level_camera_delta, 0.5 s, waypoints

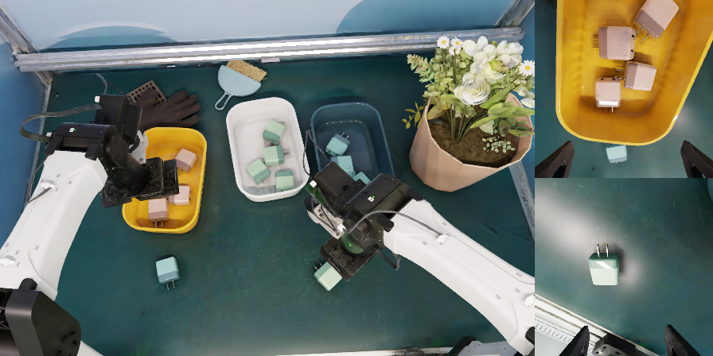R 140 725 142, 1 100 -8, 75 4 66, 63. L -238 709 263, 6 99 9, 99 -7 15, 92. Camera 847, -2 92 38, 100 2 0

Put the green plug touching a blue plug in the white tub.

R476540481507500501501 L418499482503503506501
